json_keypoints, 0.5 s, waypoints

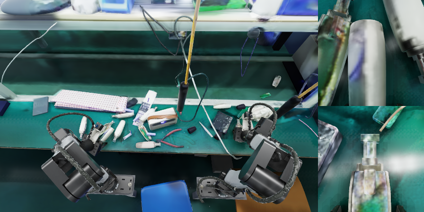R 268 -384 14, 56 -5 -83, -11 -99 -1, 52. L 195 330 19, 48 -32 -82, -51 -86 3, 43. Camera -80 12 836, 52 3 -85, 3 -100 -2
{"right": {"points": [201.1, -377.5, 113.9, 271.6, -347.7, 14.7, 264.0, -419.5, 14.0]}, "left": {"points": [137.2, 368.2, 116.8, 179.3, 303.2, 19.8, 211.3, 357.5, 17.8]}}

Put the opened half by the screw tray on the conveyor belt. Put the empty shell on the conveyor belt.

{"right": {"points": [202.7, -377.3, 113.7, 274.0, -349.3, 14.7, 265.2, -420.3, 14.1]}, "left": {"points": [138.8, 369.6, 114.1, 181.6, 306.9, 16.1, 213.6, 361.1, 15.5]}}
